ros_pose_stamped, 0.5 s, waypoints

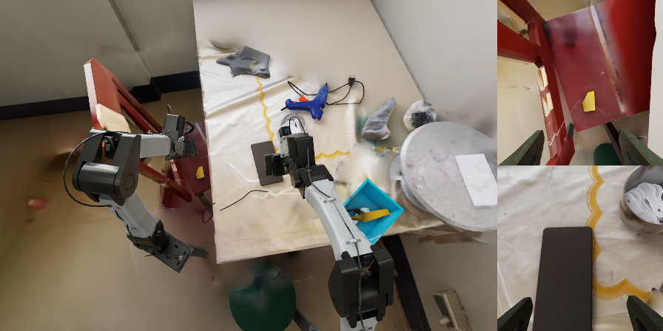R 432 110 69, 36 50 -79, 70 -70 -12, 92. L 320 464 -33, 29 27 -92, 66 -75 -2, 72. Camera 94 32 801, 33 19 -92, 50 -86 0
right_pose: {position: {x: 0.4318, y: 0.1101, z: 0.0692}, orientation: {x: -0.881, y: -0.342, z: -0.275, w: 0.175}}
right_gripper: {position: 0.0922}
left_pose: {position: {x: 0.3198, y: 0.4640, z: -0.0332}, orientation: {x: -0.918, y: -0.342, z: -0.184, w: 0.077}}
left_gripper: {position: 0.0721}

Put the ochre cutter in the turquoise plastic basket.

right_pose: {position: {x: 0.4349, y: 0.1219, z: 0.0692}, orientation: {x: -0.877, y: -0.347, z: -0.279, w: 0.184}}
left_pose: {position: {x: 0.3228, y: 0.4515, z: -0.1803}, orientation: {x: -0.932, y: -0.325, z: -0.153, w: 0.052}}
left_gripper: {position: 0.0709}
